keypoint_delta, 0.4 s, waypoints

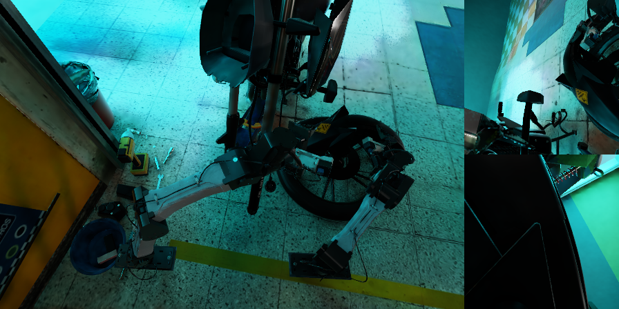R 611 921 632, -29 -13 95, 46 -89 2, 52. L 208 592 365, 78 33 53, -3 87 -50, 92. Camera 1268, -1 87 49, 100 1 0

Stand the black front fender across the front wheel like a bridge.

R500533503514454498477526494 L500500500500504498500496502
